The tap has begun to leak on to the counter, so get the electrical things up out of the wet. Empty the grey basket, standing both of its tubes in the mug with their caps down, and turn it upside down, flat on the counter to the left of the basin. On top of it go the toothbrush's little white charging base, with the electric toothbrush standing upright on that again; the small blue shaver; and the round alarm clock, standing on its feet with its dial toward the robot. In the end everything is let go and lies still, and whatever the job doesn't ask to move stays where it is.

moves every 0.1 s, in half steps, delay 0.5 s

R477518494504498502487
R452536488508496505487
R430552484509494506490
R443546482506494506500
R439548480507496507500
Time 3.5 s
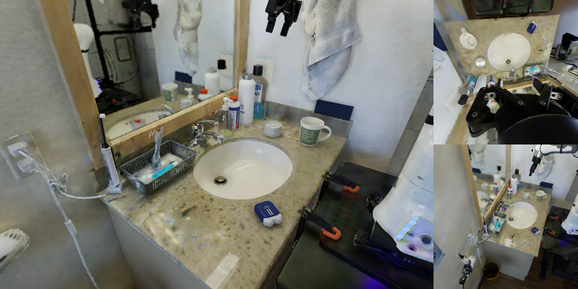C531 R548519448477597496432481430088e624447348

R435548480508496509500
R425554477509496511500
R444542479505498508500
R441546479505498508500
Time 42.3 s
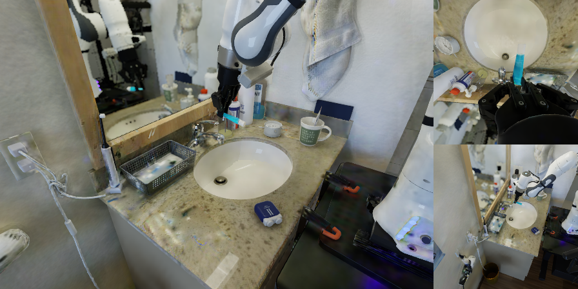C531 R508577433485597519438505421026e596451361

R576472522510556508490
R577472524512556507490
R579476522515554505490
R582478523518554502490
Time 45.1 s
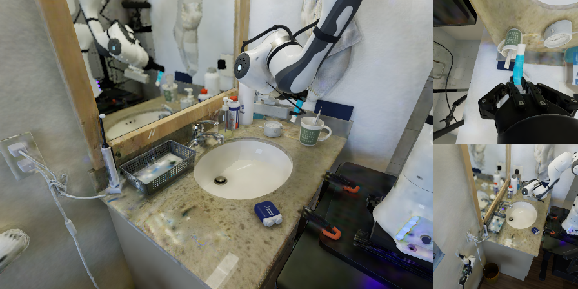C531 R584574460574544551438515577026e593455370

R522478531522512490490
R521478529521512491490
R522480526518512491490
R521480525518512491490
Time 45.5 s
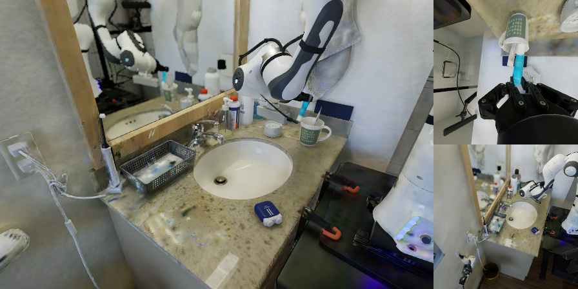C531 R592575465583532545450509586026e586460378

R520482523518512491490
R515482519517510494490
R508482516514508496490
R504480514512506497490
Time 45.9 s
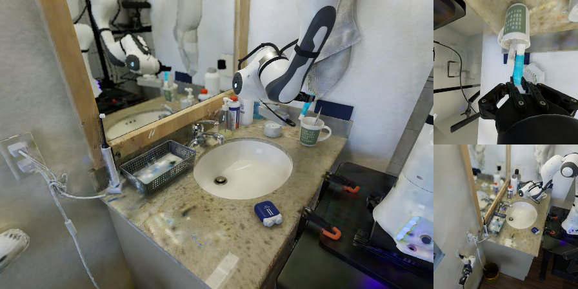C531 R595575467586528542454506589026e584462380

R503480512509506496490
R504478509509504496490
R504480509509504496490
R503484508508504497490
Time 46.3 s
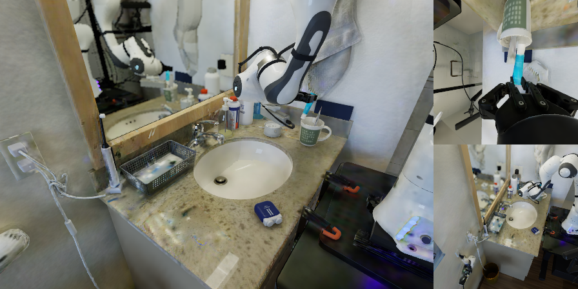C531 R597575469589524540458504591026e582464382

R500490507506502498490
R501494504
hold
hold
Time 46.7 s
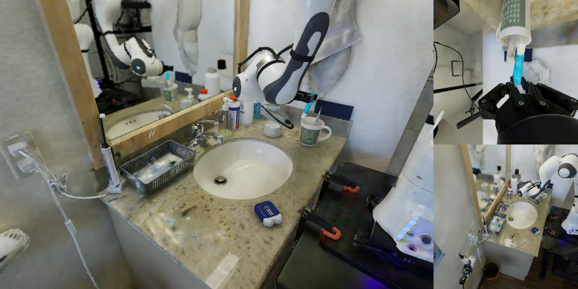C531 R597574469589523539459503591026e582465383

hold
hold
hold
R517516508
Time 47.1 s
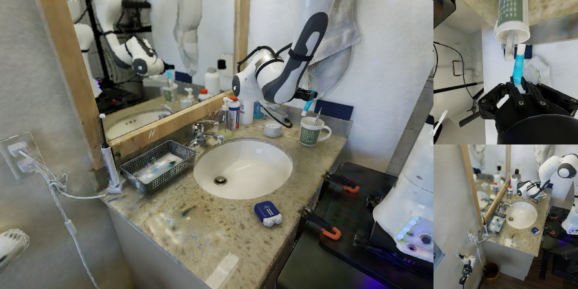C531 R598572470590521538461500592026e582465383

R536532515
R533562514
R524584515
R513594513
R503572515498494501490
R499562517499494503490
R496554519499494503490
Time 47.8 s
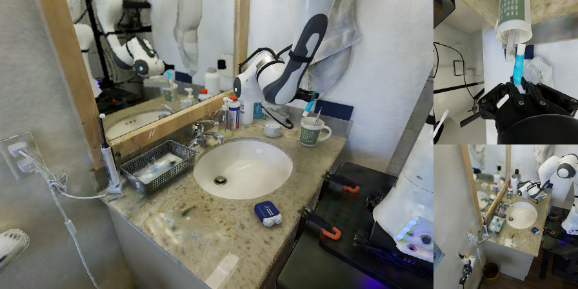C531 R600574470591520537462500593026e581466384

R496548519501494504490e478528514
R498546518499494503490e479526511
R498540516
R496534512
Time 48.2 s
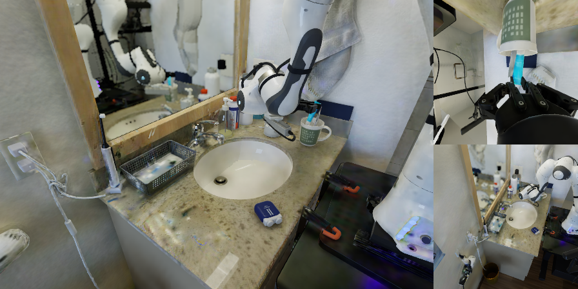C531 R603586470591519537462501593026e577472389

R494532509
R494530509
R494528509
R494526509e481514496
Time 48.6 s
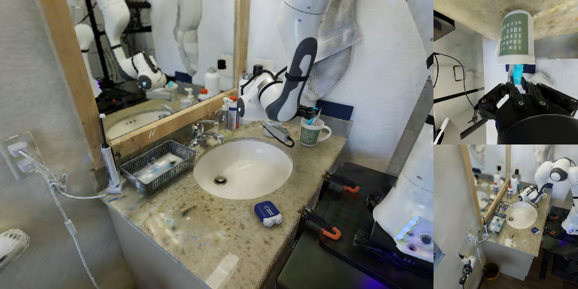C531 R603591471591519537462501592026e574476391

R495522508e484510494
R497516507
R497514502
R496512501499500506490
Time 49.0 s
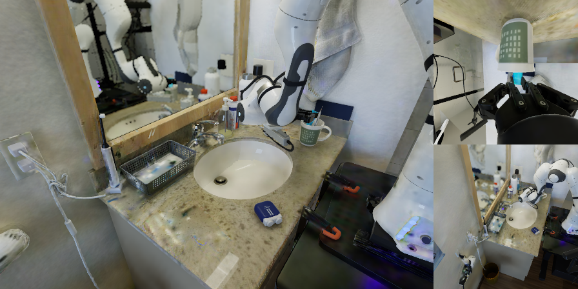C531 R603595471591519538461501592026e572479392

R497512499497500507490
R497512499497500507490
R499508498
R499504498
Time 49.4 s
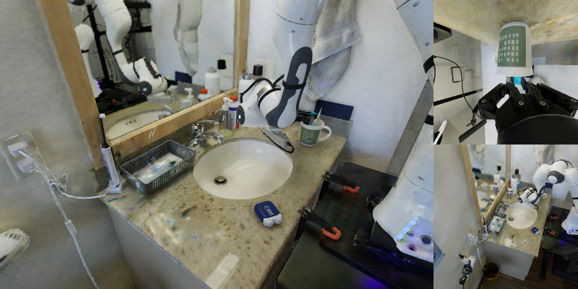C531 R603596472590518539460501592026e570480392

hold
hold
hold
hold
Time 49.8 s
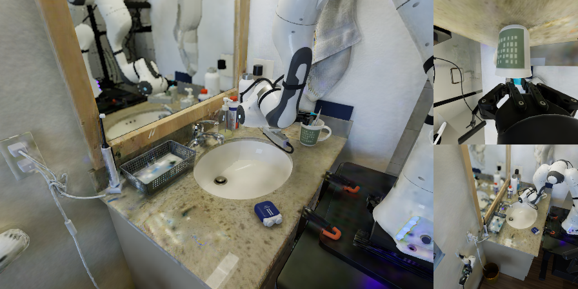C531 R603597472590520539460500592026e570480392

R499498498500500500514
R501498497500500500514
R501498497500500500514
R502498499500500500508
hold
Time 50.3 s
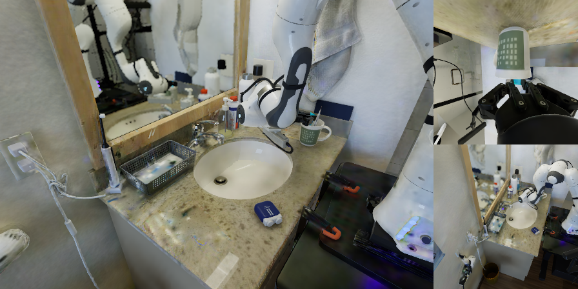C531 R602598472590521539460500592026e570480392

hold
hold
hold
hold
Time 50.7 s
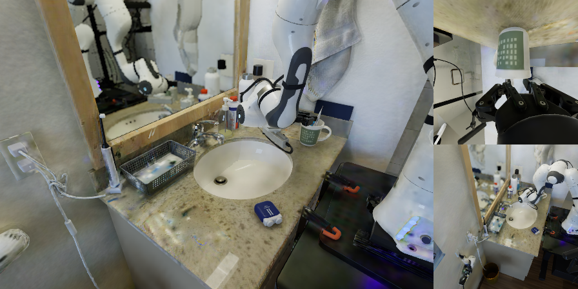C531 R602598472590521539460500592040e570480392

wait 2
R478468488
R455438479
R434422469494494502500
R422416460487490502500
R419434453477480505495
R422452450469472508495
R427468450466468510500
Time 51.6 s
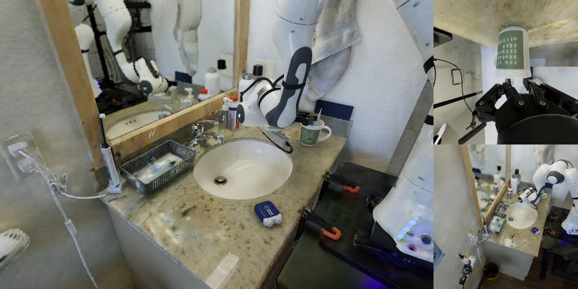C531 R602597472590521539460499592040e570479391

R429480453463464512500e552434440
R428484456461462513500
R427484457461460513500
R425484458462460515500
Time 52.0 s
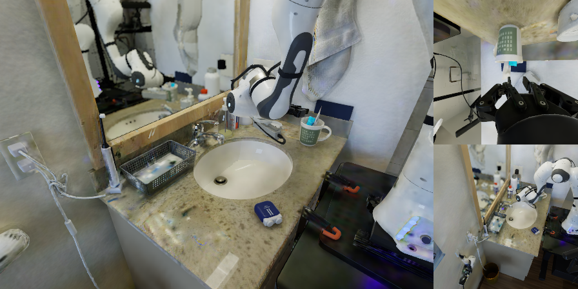C531 R587587467585527544453505588035e573471383

R425484458462460515500
R425482458462460515500
R426482455461460513500
R426484455461460513500
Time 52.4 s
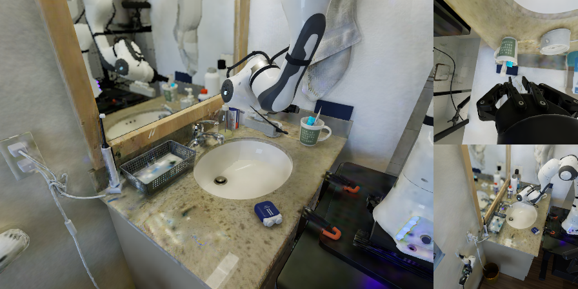C531 R575585461574542552437516576035e579463375

R427484457461460513500
R428486459461460513500
R429486460461460513500
R429486460461462513500
